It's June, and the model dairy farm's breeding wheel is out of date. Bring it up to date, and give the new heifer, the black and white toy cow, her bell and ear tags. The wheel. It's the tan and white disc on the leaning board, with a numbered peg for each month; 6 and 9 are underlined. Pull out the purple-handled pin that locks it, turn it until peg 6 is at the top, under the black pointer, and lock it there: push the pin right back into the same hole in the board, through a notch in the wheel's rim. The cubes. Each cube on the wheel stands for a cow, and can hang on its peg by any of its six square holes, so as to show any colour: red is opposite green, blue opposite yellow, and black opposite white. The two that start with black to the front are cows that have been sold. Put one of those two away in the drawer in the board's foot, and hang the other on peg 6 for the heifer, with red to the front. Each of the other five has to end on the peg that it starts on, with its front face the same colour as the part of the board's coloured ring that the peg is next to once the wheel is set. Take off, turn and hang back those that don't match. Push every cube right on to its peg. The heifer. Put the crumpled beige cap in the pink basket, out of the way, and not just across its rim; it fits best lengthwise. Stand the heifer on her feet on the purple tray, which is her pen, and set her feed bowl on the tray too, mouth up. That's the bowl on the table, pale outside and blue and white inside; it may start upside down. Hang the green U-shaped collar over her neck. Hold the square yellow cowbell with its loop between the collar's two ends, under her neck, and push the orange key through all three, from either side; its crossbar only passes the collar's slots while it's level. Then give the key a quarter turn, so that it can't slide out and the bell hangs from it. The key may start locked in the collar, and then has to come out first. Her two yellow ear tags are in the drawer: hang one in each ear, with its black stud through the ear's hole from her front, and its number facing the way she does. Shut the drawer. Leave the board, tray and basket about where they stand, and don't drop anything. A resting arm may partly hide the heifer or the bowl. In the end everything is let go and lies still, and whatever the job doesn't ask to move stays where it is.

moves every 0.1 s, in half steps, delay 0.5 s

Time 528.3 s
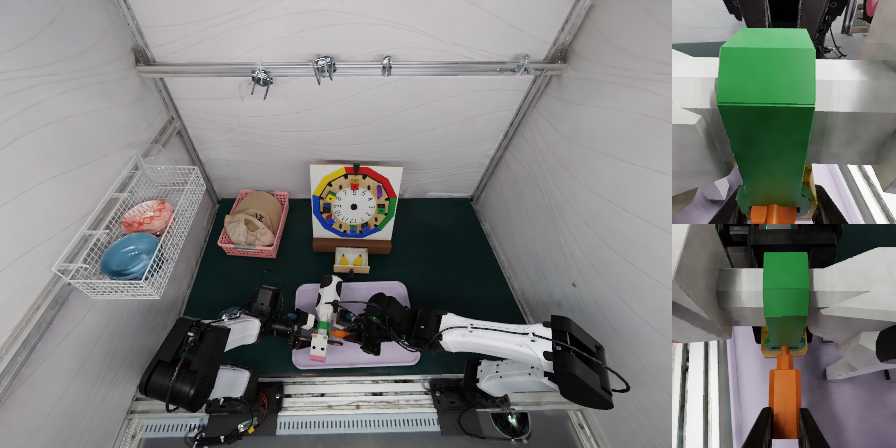C550 R509689311429569511513498599019 L495695313596526488488500401038

L501502502502500499490
L502506503504500500490
L501508502
L499512498500500500490
L500510496
L499510494
L500506496
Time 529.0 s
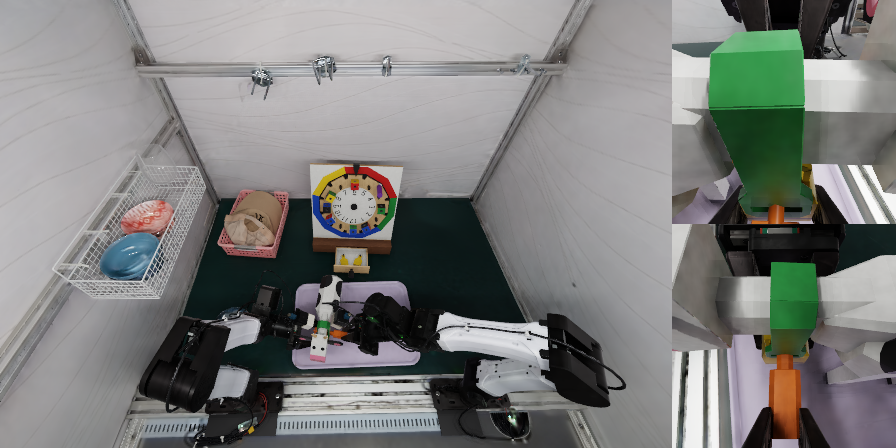C550 R508689311429569510513498599019 L495695314596526488488501401038

L500506496
L500506496
L499506494
L500504496
hold
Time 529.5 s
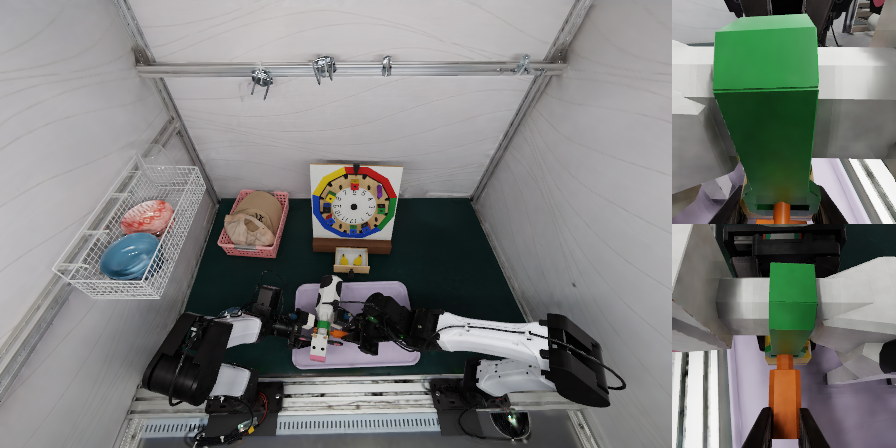C550 R508689311429569511513498599019 L495696314596525488488501401038

hold
hold
L499502498500500500517
L499502498500500500517
L500500500500500500513
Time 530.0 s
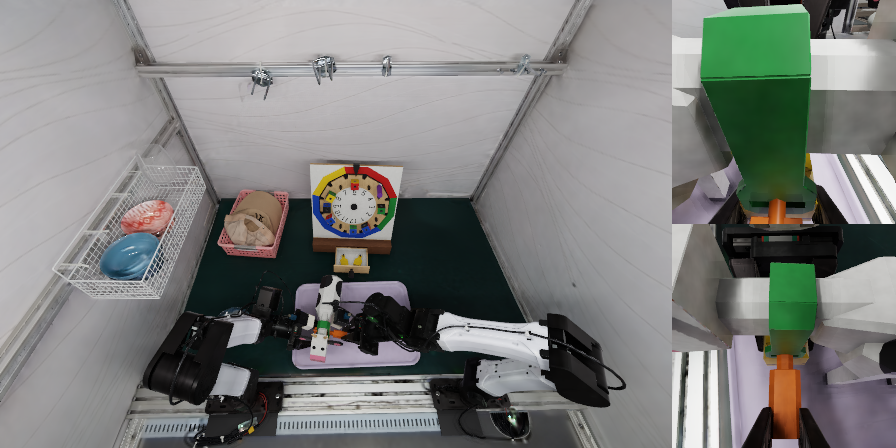C550 R508689311429569511513498599019 L495697314596525488488501401038

hold
hold
hold
L496500498
L493502493498502501500
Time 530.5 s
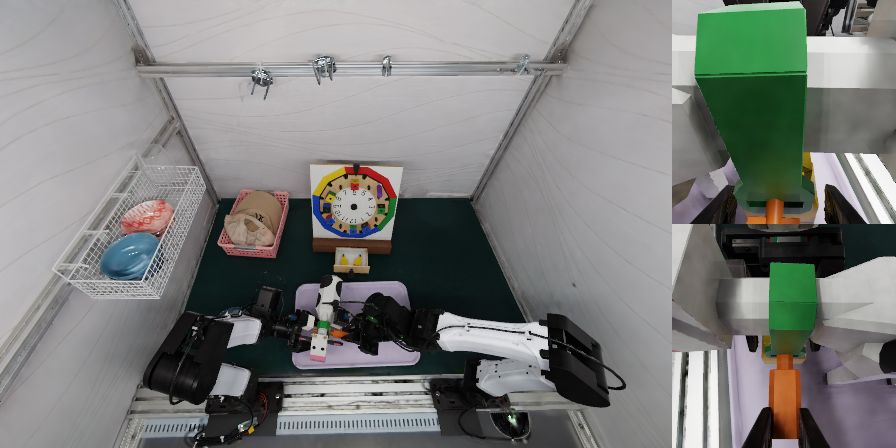C550 R508689311429569511513498599019 L495697313596525488488501401053

L486502485497504502500
L480500479497506502500
R501498509512504497490 L469492484498504504500
R502496518524506497490 L461488482497504507500
R503492524545508493490 L451486486498506515500
R503486527561508492490 L448488488497506525500
R504484521573508492490 L455494495500504526500
R508484521576508493490 L464498499500502523500
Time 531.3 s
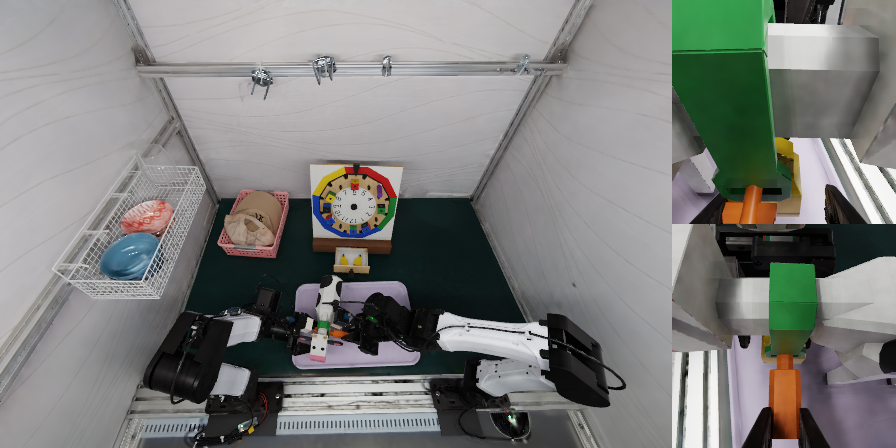C550 R508689311429569511513497599019 L492697312595527486486499401053

R510484520577510492490 L478500499500500514500
R511480521576510493490 L488498503501500509500
R509476518577510494490 L494498501
R509478518575512496490 L494496501
R505476516575512496490 L494496501
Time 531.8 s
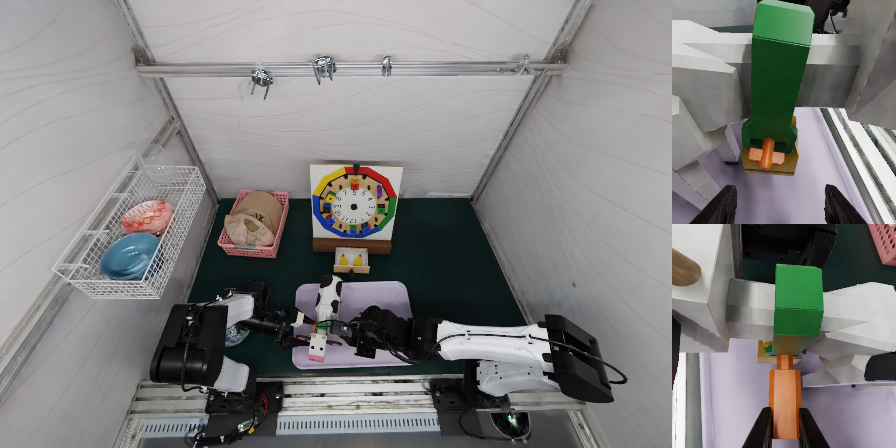C550 R507688312432566533513466593019 L485695315593535489488501401053

R504472514574512498490 L494496501
R506466513573512499490 L494498499
R506462510572512502490 L494498499
R507460507570510503490 L494498499
R510458505567510505490 L496498500
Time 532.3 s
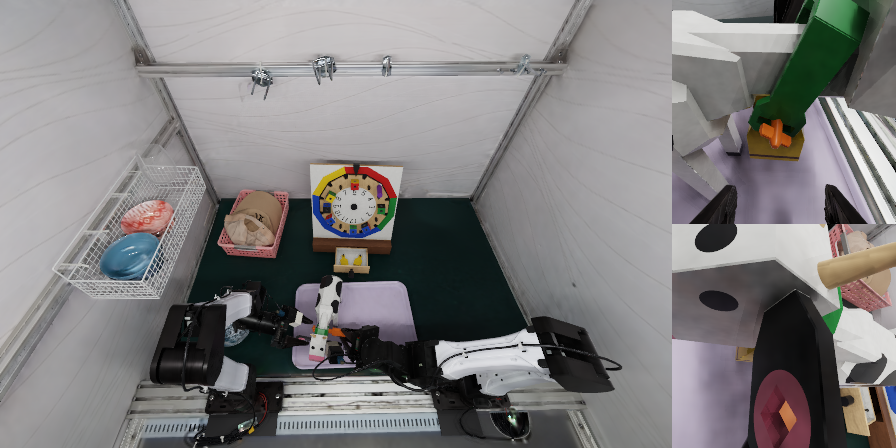C550 R507687312436549559510429570019 L484695315593536489488501401053

R514464503560508505490
R515470502554506504490
R514492500538504497490
R515514498524502492490
R515508498513502494490
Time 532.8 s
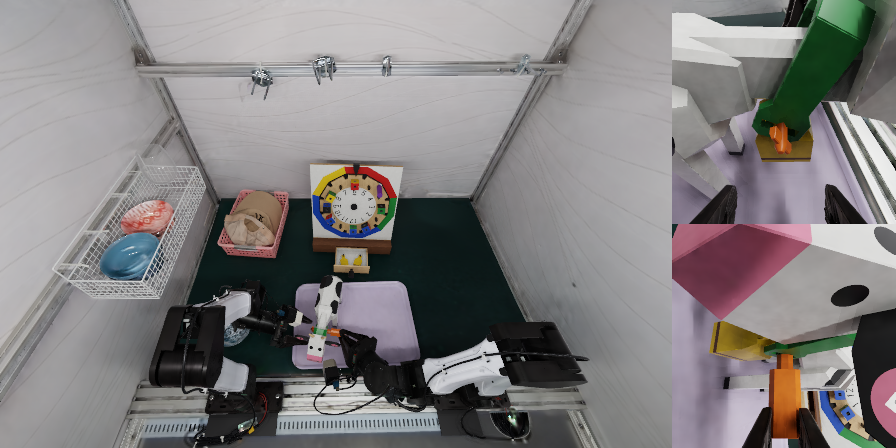C550 R507687312438524575505406534019 L483695315592538489488501401053

R516506499507502496490
R516502499
R516506499
R516508499
R513508499
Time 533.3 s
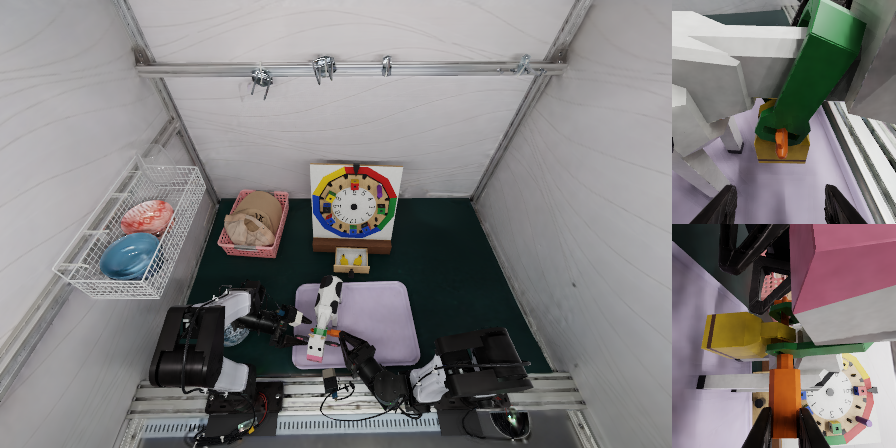C550 R506688312439509579501401512019 L483695315591539489487501401053

R512506500
R507504500
R506504501
hold
hold
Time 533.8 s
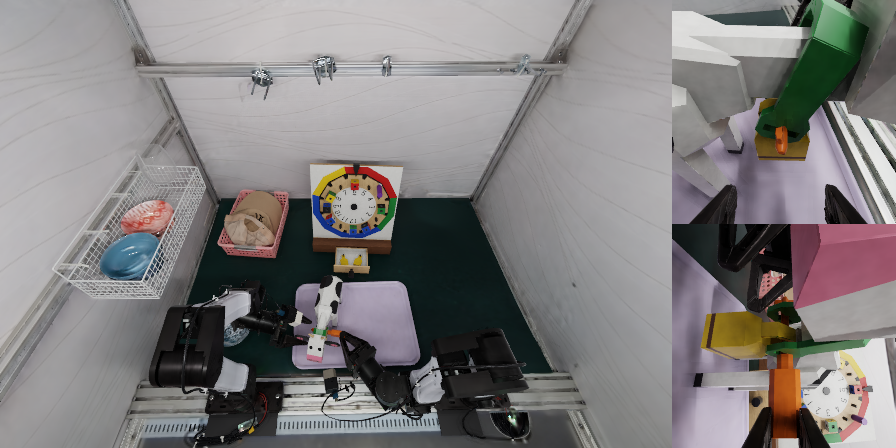C550 R507688312439508579501401511019 L483695315591539489487501401053

hold
R500502500500500500523
R500502500500500500523
R500502500500500500517
hold
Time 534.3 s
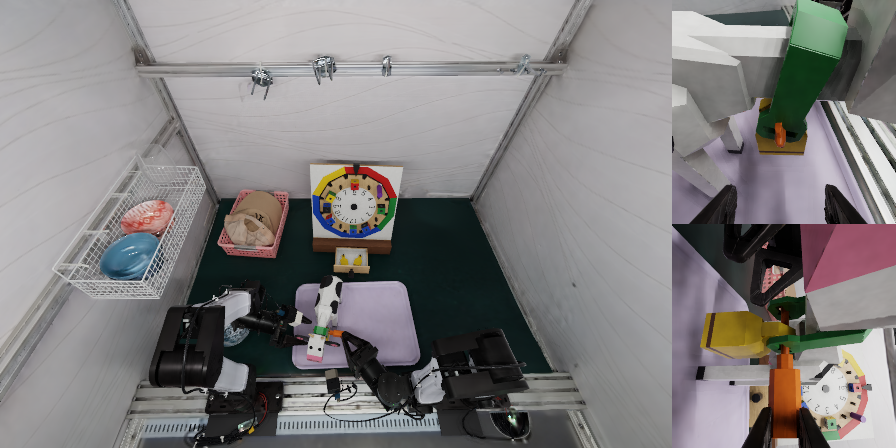C550 R508688312440508579500401510019 L483695315591539489487501401053

R499504498
hold
R502502499
R505502497
R505502497
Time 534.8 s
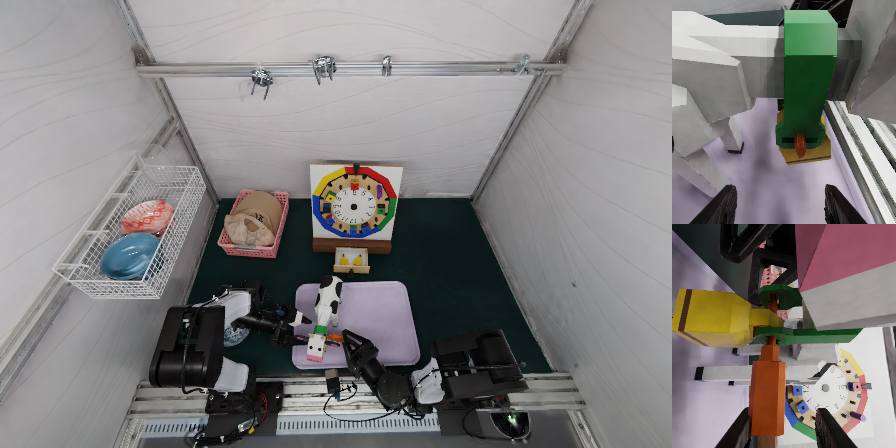C550 R509688312440508580501401510041 L483695315591539489487501401053

hold
hold
hold
hold
R508496497
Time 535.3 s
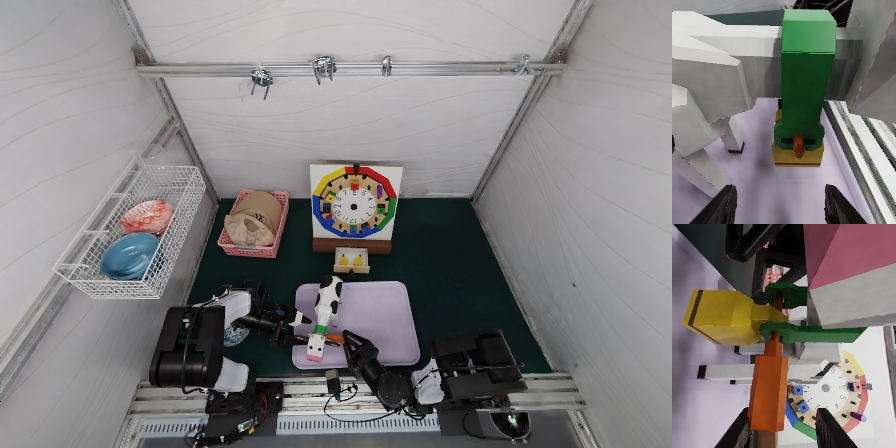C550 R509689311440509579499401510042 L483695315591539489487501401053

R517498497500502500500
R535500488501504497500
R548496482501504497500
R557496493501500490500
R560500510502500480500
R561504530500498469500
R557510542500496462500
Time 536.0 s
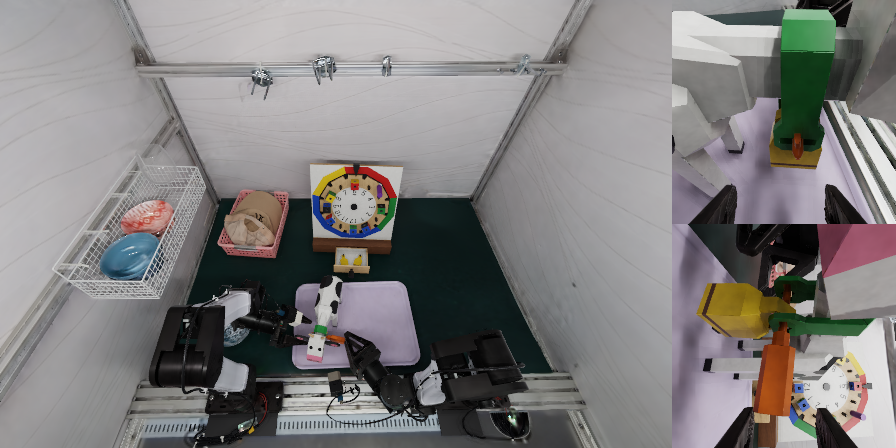C550 R512690310440510580497401510042 L483695315591539489487501401053

R558514551498496459500
R555524550496492453500
R554528544494488452500
R554532542491486451500
R554530542487482454500
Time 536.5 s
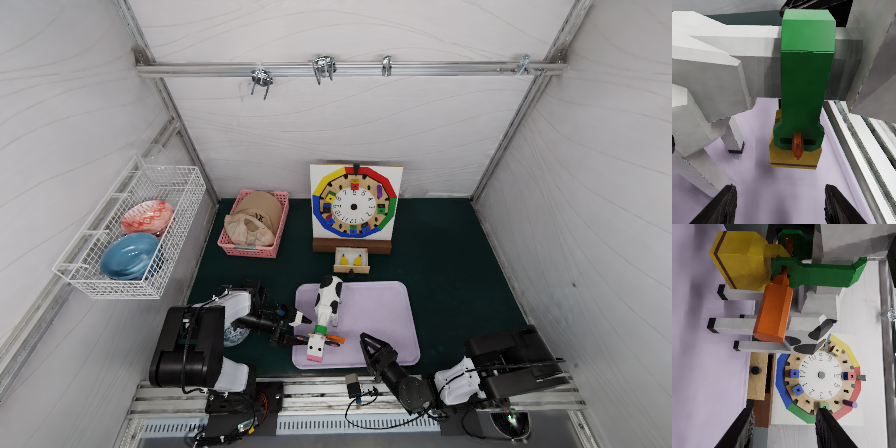C550 R524686312441513580491401509042 L483695315591539489487501401053

R553528543485482457500
R549512547482484464500
R537494552482486471500
R525488562475494468500
R515492569469500465500
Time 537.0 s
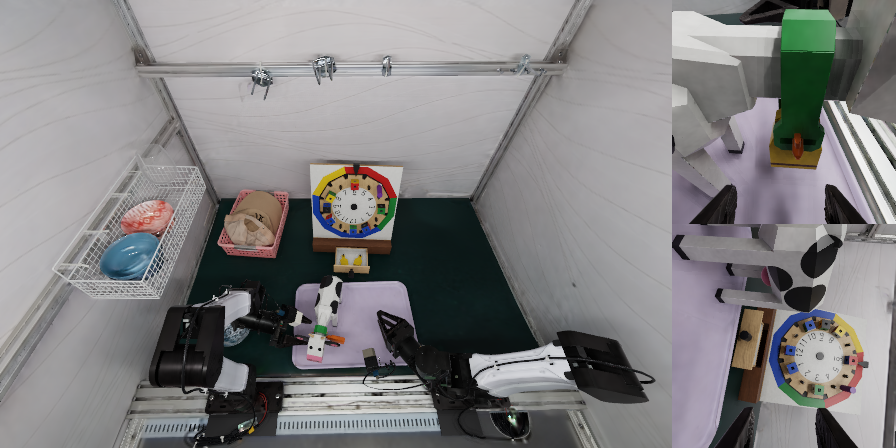C550 R535682324445520581480403511042 L483695315591539489487501401053

R502502574457504458500
R502508579450508454500
R503506576446510456500
R507506571445512457500
R502504567447512465500
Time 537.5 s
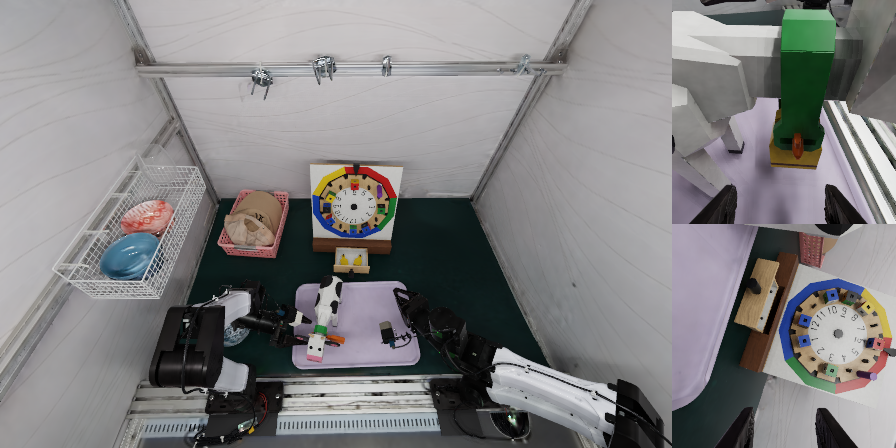C550 R547678339454535582465408520042 L483695315591539489487501401053

R497510563446514470500
R484538557444516478500
R472558553445520487500
R458586543443522491500
R452600537442522494500
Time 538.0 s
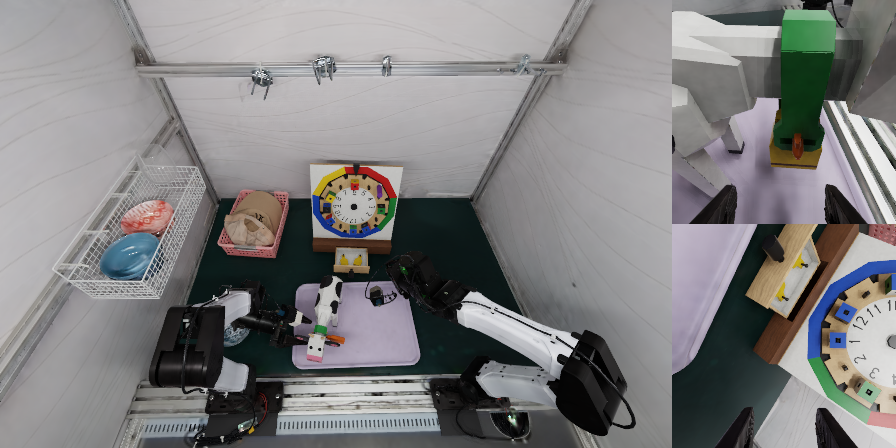C550 R545676360476566571447430548042 L483695315592539489487501401053

R453596534446522493500
R455588530451522493500
R465558524465516496500
R474536519477510500500
R494516499483506499500
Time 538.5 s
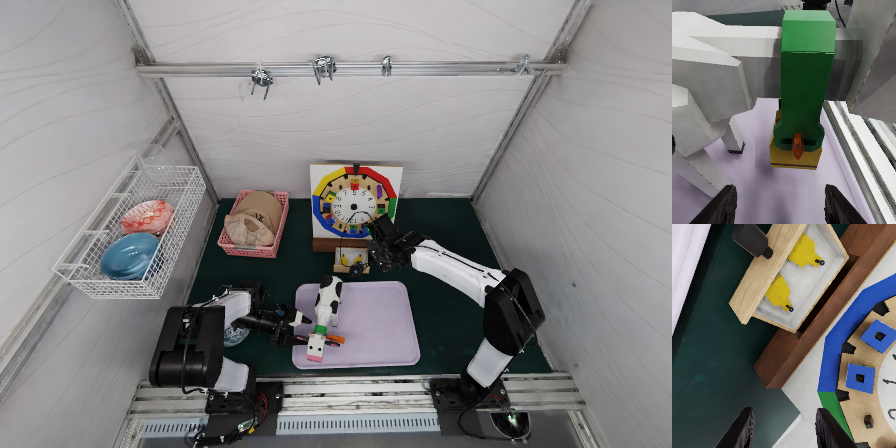C550 R534686379493587549447455572042 L483695315592539489487501401053

R503504489486502500500
R508504483487502499500
R507506481487502499500
R508506483487502499500
R508506483488502500500
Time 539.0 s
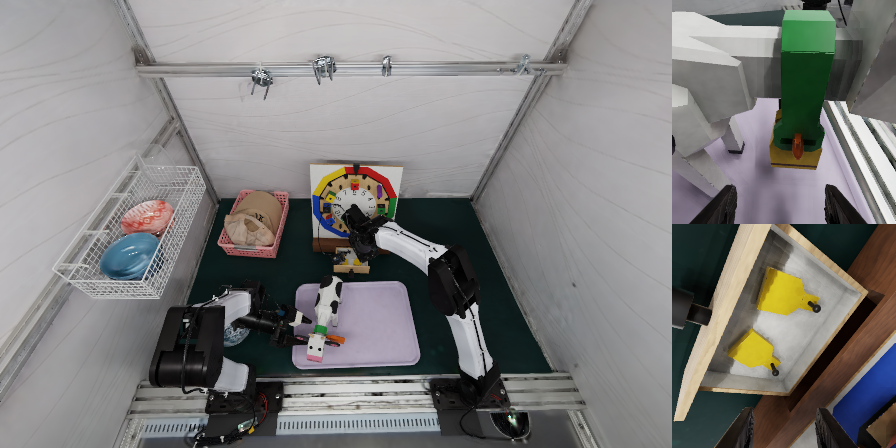C550 R525698389498593536453467582042 L483695315592539489487501401053

R506506487490500499500
R505506490493500500500
R504504495
hold
hold
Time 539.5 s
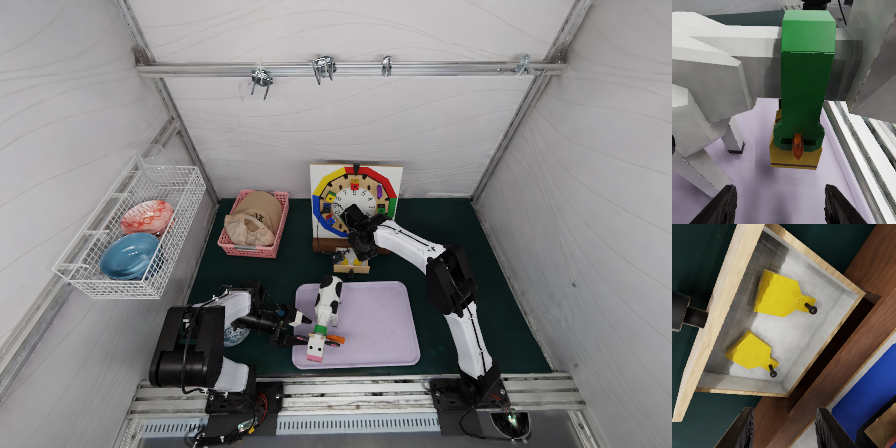C550 R525698388498594535453468582042 L483695315592539489487501401053

R502500503
R502500503
hold
hold
hold
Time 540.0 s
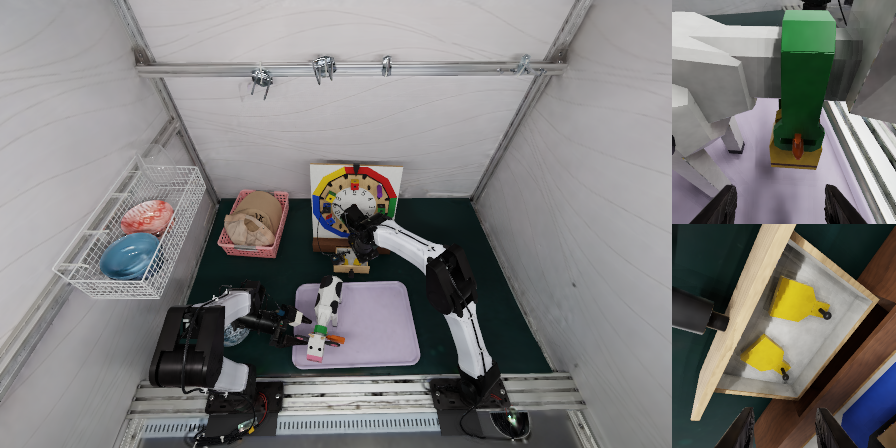C550 R525699386498595531453472584042 L483695315592539489487501401053

R499500503500500500471
R499500503500500500471
R499500503500500500484
hold
hold
hold
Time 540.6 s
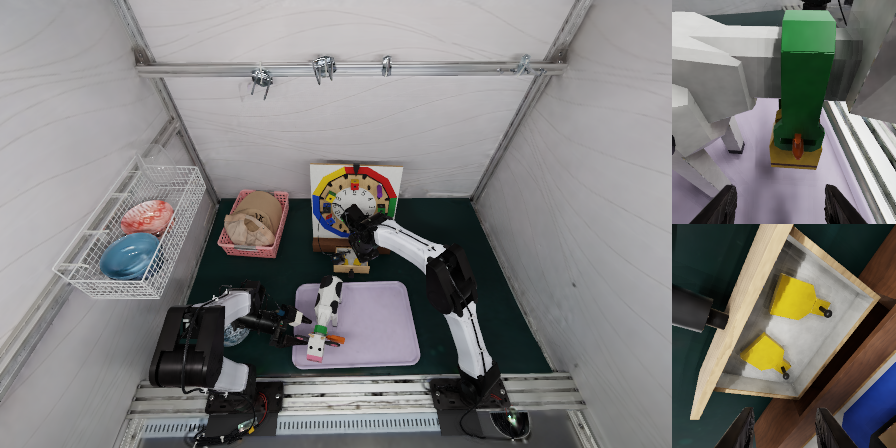C550 R525699387498595531453472584035 L483695315592539489487501401053

R501504506503500501500
R501512513
R502520515
R504526514502502499500
R502526511
R501522509
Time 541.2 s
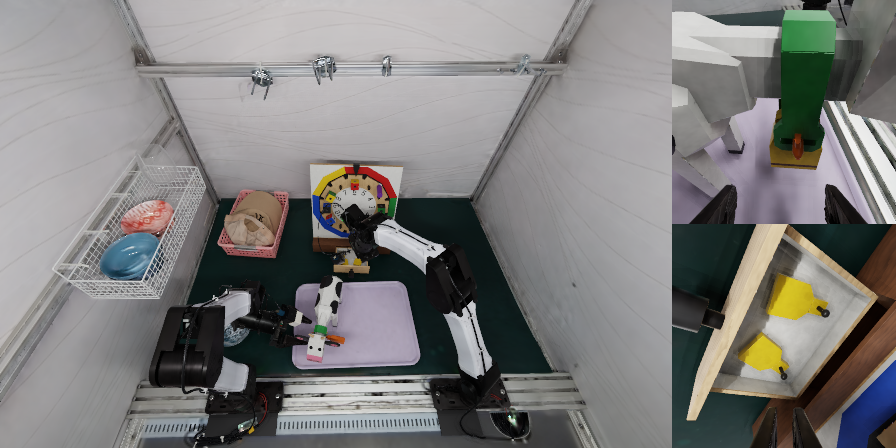C550 R525699387498595531453472584013 L483695315592539489487501401053

R503522505
R508524502
R511526498498500497500
R510524496
R507518496
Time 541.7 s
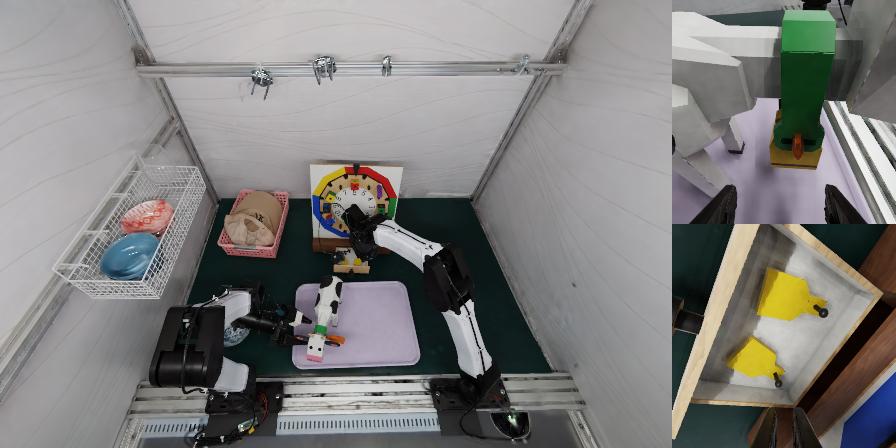C550 R525702390498595532455470584013 L483695315592539489487501401053

R504514495
R504512495
R504512495
R504510495
R504508495
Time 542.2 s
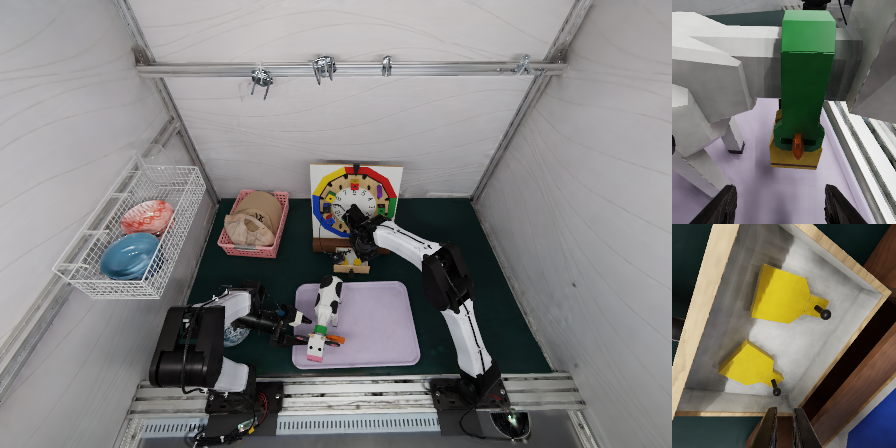C550 R526704391498595532455470584013 L483695315592539489487501401053

R503504498
hold
hold
hold
hold
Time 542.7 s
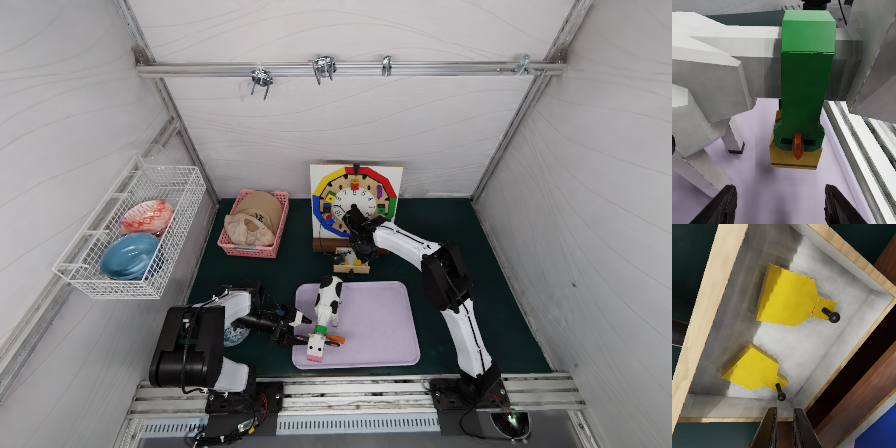C550 R526705390498595531455471585013 L483695315592539489487501401053

R498500504
R497504507
R495510508
R495512510
R496508512
R496504509
R499504510
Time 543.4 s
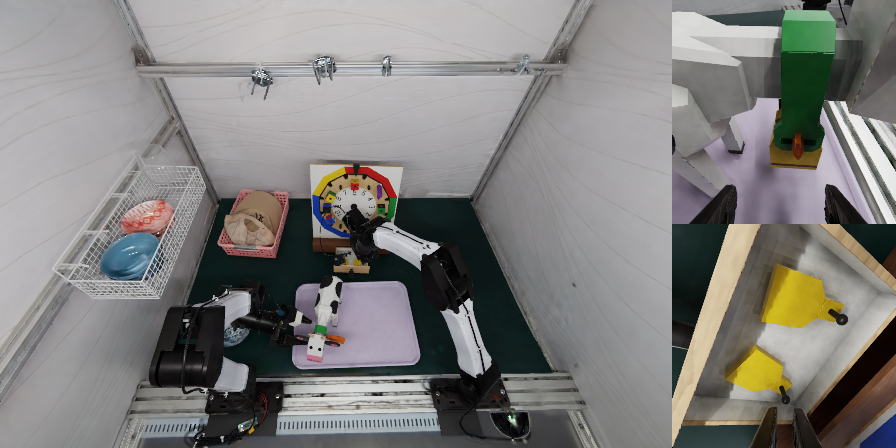C550 R526706390499595531454472584013 L483695315592539489488501401053

R500504507
R501504506
R502504503
hold
hold
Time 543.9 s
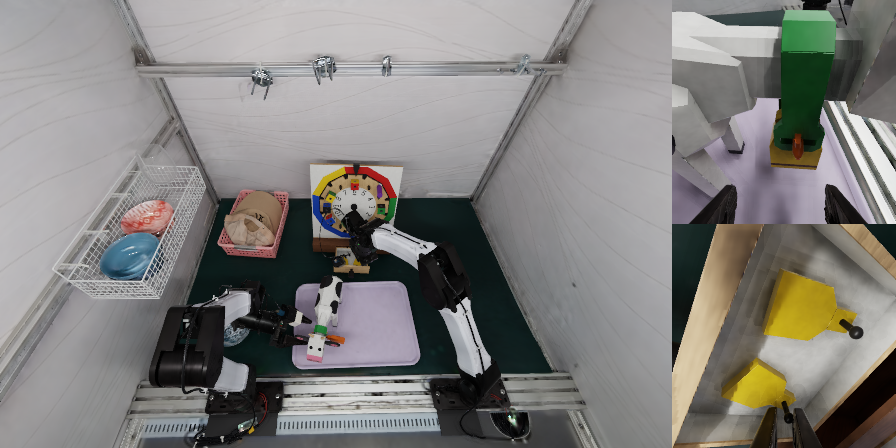C550 R526709390499595531454472584013 L483695315592539489488501401053

hold
hold
hold
hold
hold
hold
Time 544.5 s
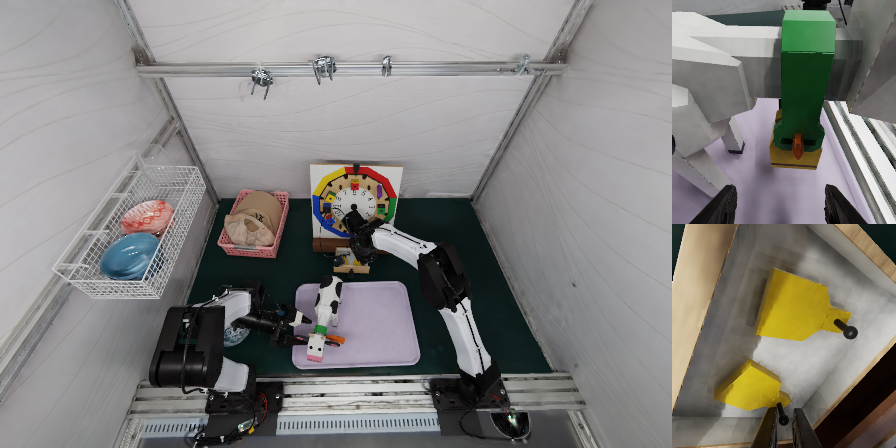C550 R526709391499595531454471584013 L483695315592539489488501401053

R498498501500500500487 L500500500500500500463
R498498501500500500487 L500500500500500500463
R498498501500500500495 L500500500500500500480
R500498500500500500495
R498498501500500500495
hold
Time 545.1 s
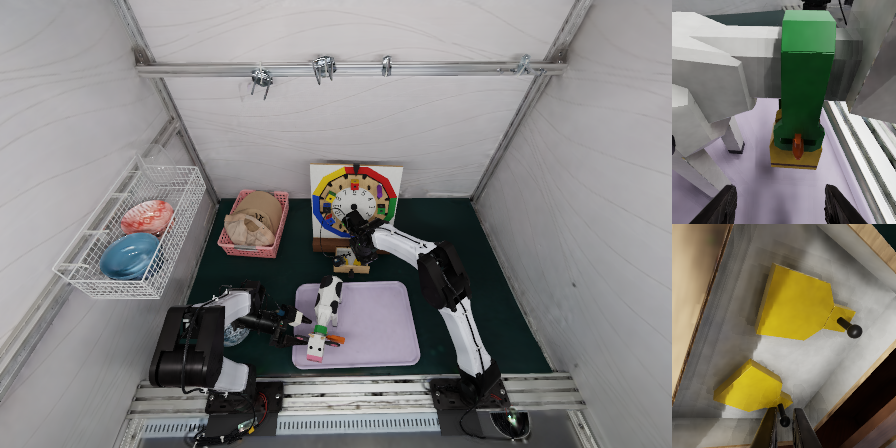C550 R526709391499595531454472584009 L483695315592539489488501401045

R500492493
R503486486496500498495
R506460482499504498495
R504432483500508500495
R499402494517528513495
R494376506535548525495
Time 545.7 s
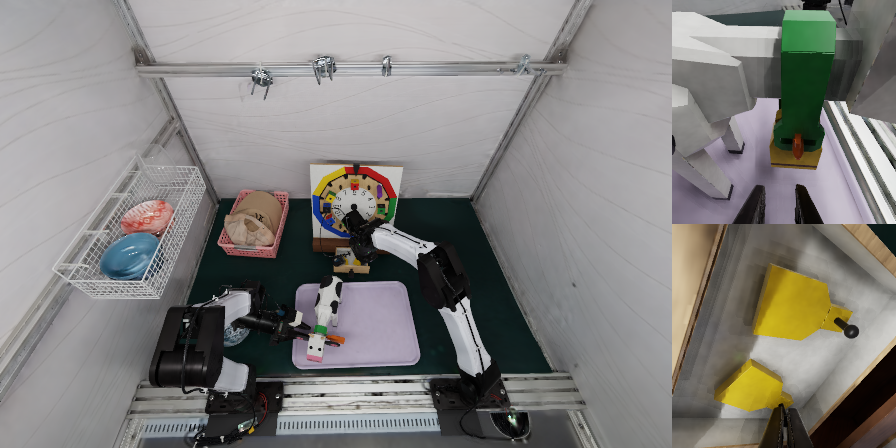C550 R526709391499595531454472584006 L483695315592539489488501401018

R493370504552570541495 L495490492479496504500
R489374502563582555495 L492480484456490509500
R491396494564588564495 L480452484425482516500
R494406494563590571495 L473430484402474524500
R497410495560588578495 L469410491390468528500
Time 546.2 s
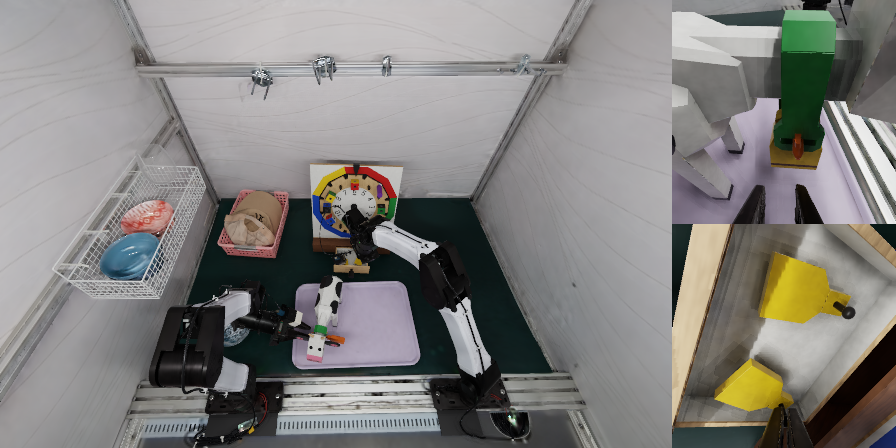C550 R528703390501594533463470588006 L483695315592539489488501401018

R500406496561584582495 L468404490384466530500
R500402493561580589495 L480408510385462532500
R502400492561578594495 L494414532386458533500
R503402489560574599495 L517422558386454533500
R503402489559570602495 L533430576386452533500
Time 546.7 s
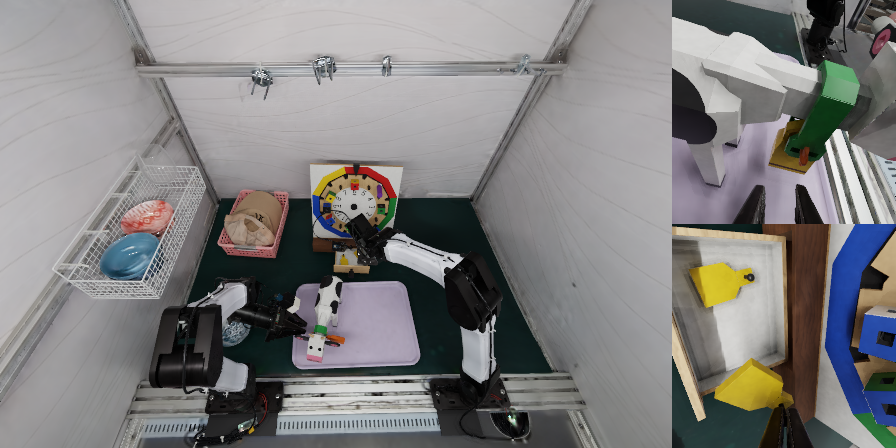C550 R529692385500582557511443581005 L481687317591539487499471404018

R505404485559566605495 L549432578388450532500
R507402484559564609495 L557430580390448531500
R510404482557560613495 L570424570391446530500
R512404481556556616495 L576422565393444529500
R515404479554552617495 L584422556397444527500
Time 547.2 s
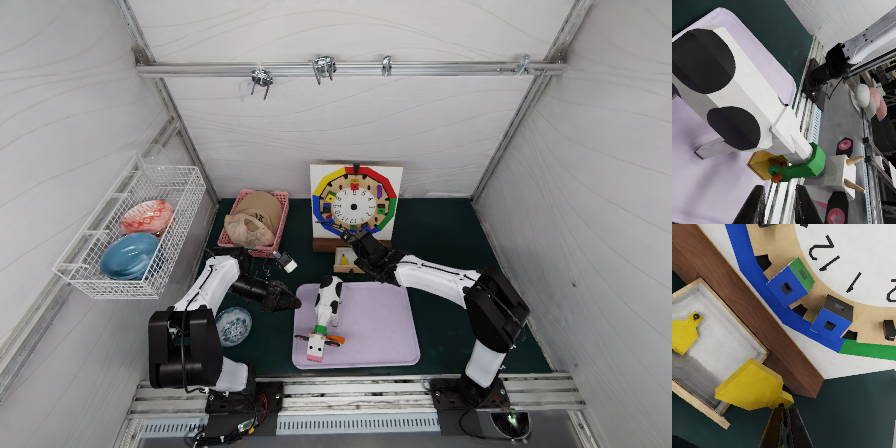C550 R531684379500560580571444542005 L480667330588545484530422445018

R516406476554550620495 L589420553398444526500
R516410473552546621495 L596434556402444524500
R518412472552544621495 L602448561405444522500
R521416470550540622495 L610480570405444522500
R523418469549538623495 L616502581409442521500
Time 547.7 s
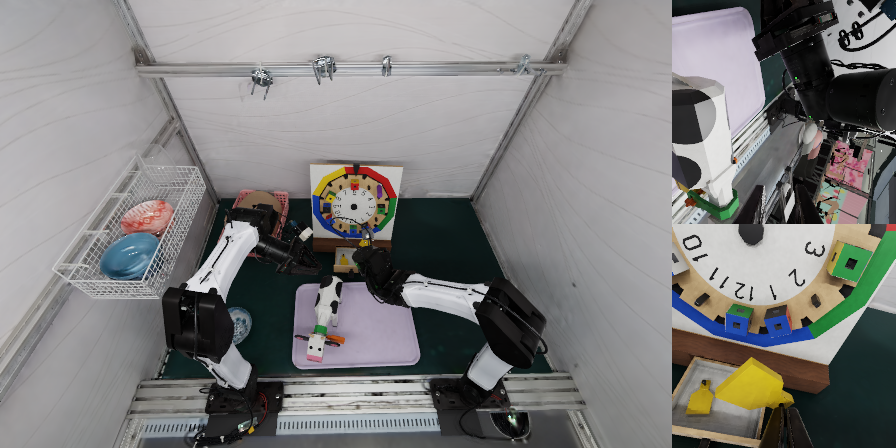C550 R531678376502540592598480506005 L493652344586547481548412501018

R526420467549534623495 L619520581414446521500
R525424465547532624495 L620526576420450519500
R527428464547530624495 L594522559446462515500
R527432464546528622495 L570516541467474511500
R527438464543524614495 L536508524488486507500
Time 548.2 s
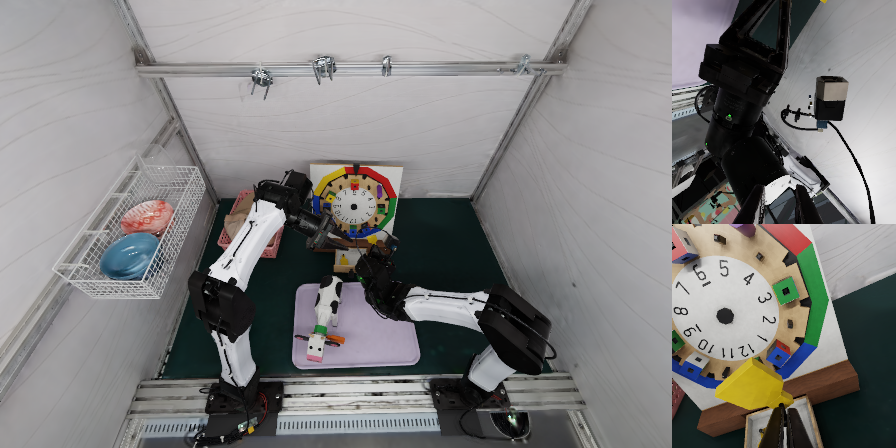C550 R531670372508520598590541484005 L513640354587544479547436560018

R525446465539522608495 L520500516502494503500
R517462471527514577495 L508502514508496502500
R511474476519508549495 L506506513508496502500
R508480483511504529495 L506506513507496503500
R508484486509502518495 L507506512507496503500
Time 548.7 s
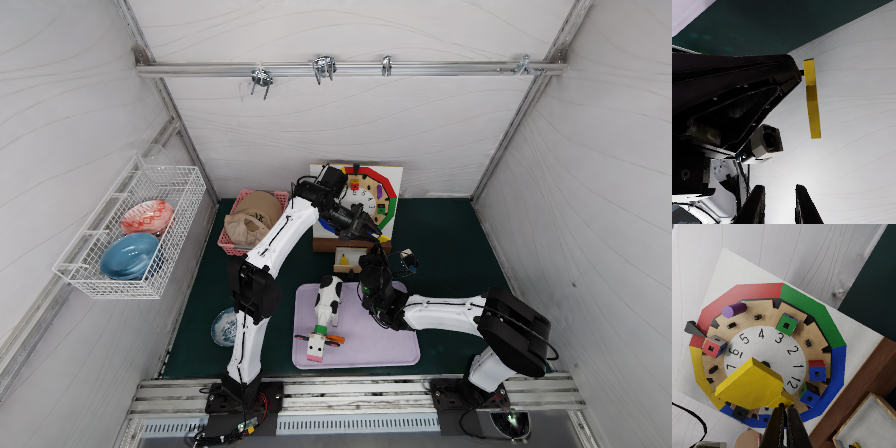C550 R533659368519503598536593490005 L533645362587544477537473589018

R507488489506502513495 L506506510507496503500
R506490487504500510495 L506504510507498503500
R504492488503500508495 L503504508
R505492490503500505495 L501504506
R507492493 L502500503
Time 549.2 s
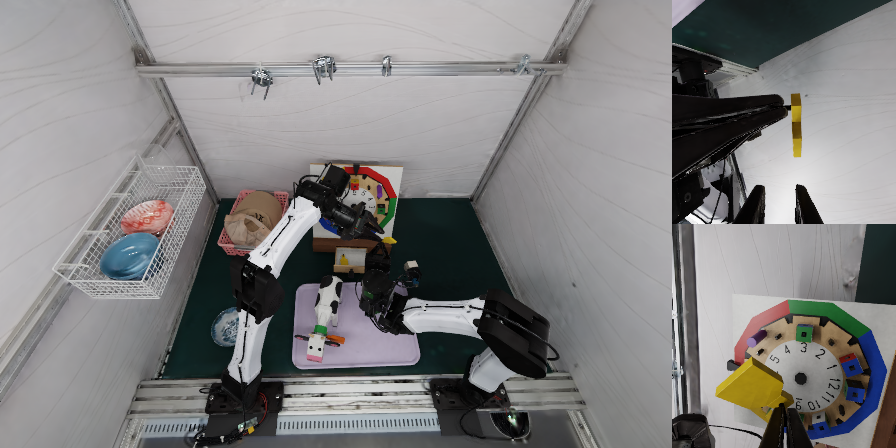C550 R534655366524499597508600499005 L533644362587544478536472589018

R507490496
R503492498
R499494498
hold
hold
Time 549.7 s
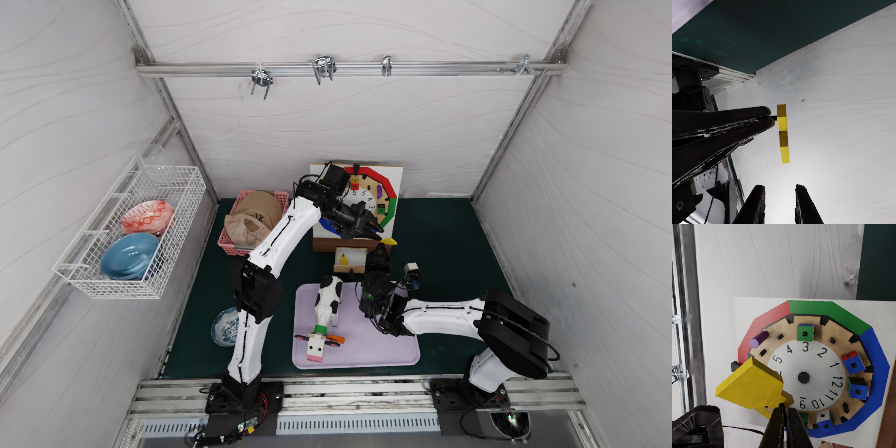C550 R534655364525499597504600500005 L533645364587546481535471589018

hold
hold
L507508496495498503500
L513512494493496507500
L516516495489496509500
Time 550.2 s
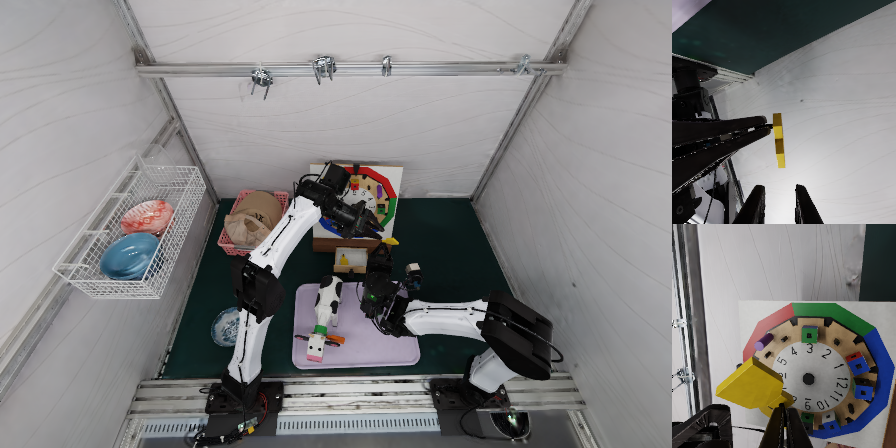C550 R534654364525498597503600501005 L533645364587545481535470589018

L518514496491496508500
L517510497493498507500
L516506495494498506500
L517504497
L511504495
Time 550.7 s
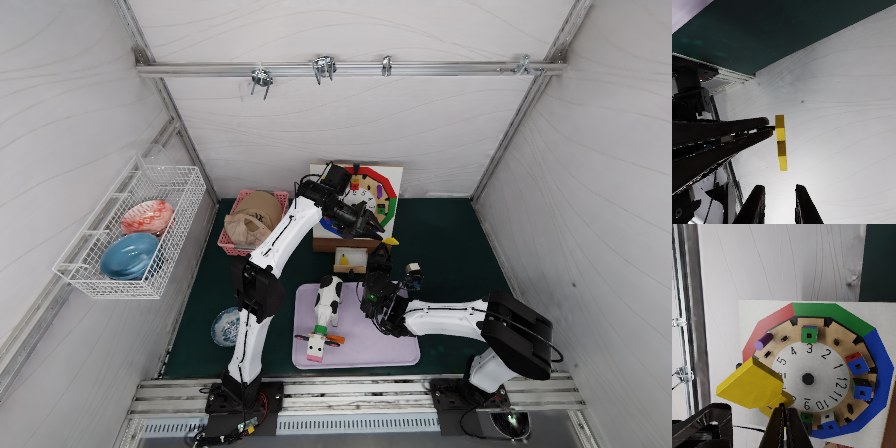C550 R534654364525498597504600501005 L535646363586547480535472589018

L506506499
hold
hold
hold
hold
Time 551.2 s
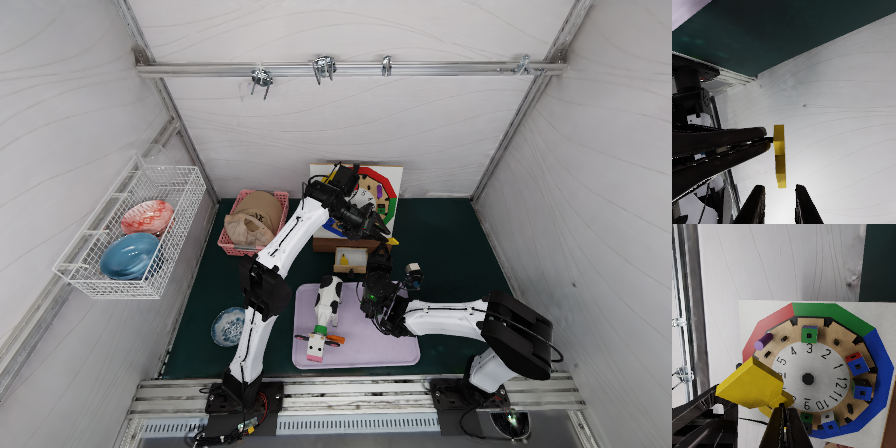C550 R534654364525498597504600501005 L538647363585548479536475590018

L506502501
L511504503502498499500
L517506501
L519508500
L518508498
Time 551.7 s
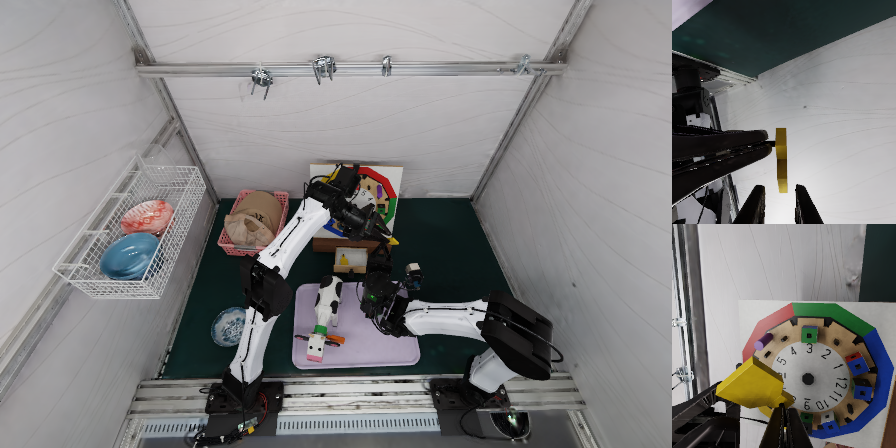C550 R534654364525498597504600501005 L538647363585549479536476590018

L512504500
L510506496
L508510495498500501500
L506508494
L504498495
